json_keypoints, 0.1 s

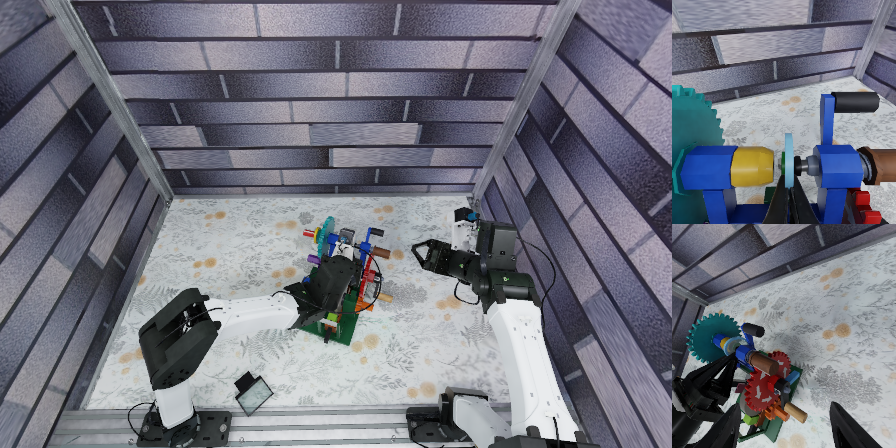R 308 -256 275, 70 43 -57, 11 -85 -51, 66. L 366 -82 197, 89 -34 -30, -35 -94 0, 4. Camera -115 -36 903, 63 -1 -78, -2 -100 0
{"right": {"points": [224.8, -307.9, 344.0, 303.7, -219.3, 297.4, 313.2, -292.5, 253.5]}, "left": {"points": [258.8, -41.9, 232.2, 361.8, -93.6, 196.6, 370.3, -70.9, 196.5]}}

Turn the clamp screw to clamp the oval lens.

{"right": {"points": [230.8, -308.2, 330.2, 299.7, -208.8, 290.2, 340.9, -281.5, 272.0]}, "left": {"points": [258.8, -41.9, 232.0, 362.6, -91.6, 196.6, 369.6, -72.9, 196.5]}}
